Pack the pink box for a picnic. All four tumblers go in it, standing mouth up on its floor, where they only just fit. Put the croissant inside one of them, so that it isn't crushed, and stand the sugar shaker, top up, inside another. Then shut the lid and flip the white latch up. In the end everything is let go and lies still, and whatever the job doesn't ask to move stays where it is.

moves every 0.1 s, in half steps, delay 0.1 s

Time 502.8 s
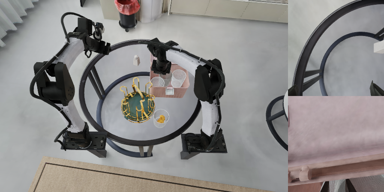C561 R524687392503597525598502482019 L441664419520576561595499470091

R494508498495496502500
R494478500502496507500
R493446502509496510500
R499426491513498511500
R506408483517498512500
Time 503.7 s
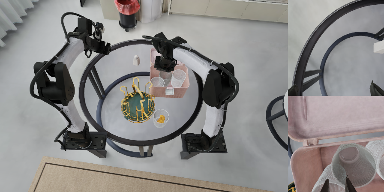C561 R527674387498595530599507486019 L441664419520576561595499470091

R512446349497468490508
R514458345498466493508
R522484342496466492505
R525502343494468494500
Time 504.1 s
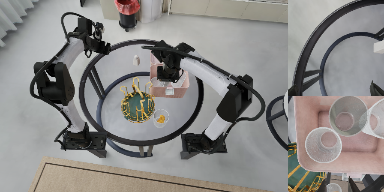C561 R528665359497597525600502506027 L441664419520576561595499470091

R529520345491468495500
R529530345489468496500
R525542367488474498500
R520550388489480500500
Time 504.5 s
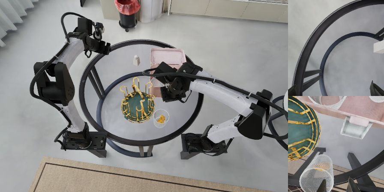C561 R532669337497598520597498524027 L441664419520576561595499470091

R515554431491490501500
R507552462495498502500
R504534482
R505516485
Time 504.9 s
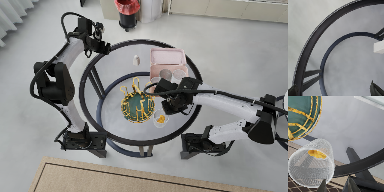C561 R534677327497599516595498531027 L441664419520576561595499470091

R502506488
R502504488
R502504488
R502504488
R502502490
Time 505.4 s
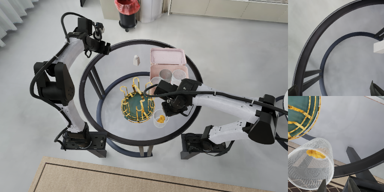C561 R534678327497599516595498531027 L441664419520576561595499470091

R500500494
hold
hold
hold
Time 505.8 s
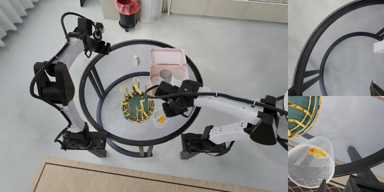C561 R534678326496599515595499530027 L441664419520576561595499470091

hold
R495516502499500497500
R490534505498500495500
R492546504498500495500
R497554501496500492500
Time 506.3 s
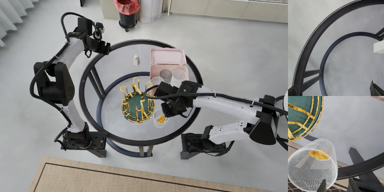C561 R533681326495599516595500530027 L441664419520576561595499470091

R503550499496500492494
R503544499496500492494
R503524499499500497500
R503508499
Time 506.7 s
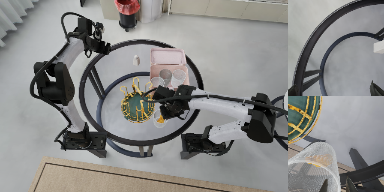C561 R532688326496599515595499530022 L441664419520576561595499470091

hold
hold
hold
hold
R500498500500500500479 L516506502499500502460
